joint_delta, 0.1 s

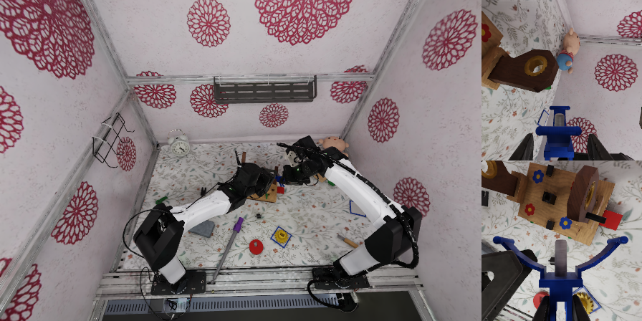R joints 25 90 88 -64 -14 24, 310 -114 226, 26 38 -89, 13 -93 -36, 16. L joints -47 95 64 6 3 -88, 335 -69 223, 58 -71 -40, 24 -32 92, 44. Camera -133 65 891, 64 -1 -77, -3 -100 -1

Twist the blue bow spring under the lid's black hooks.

R500500500500500500484 L500517510509501500501
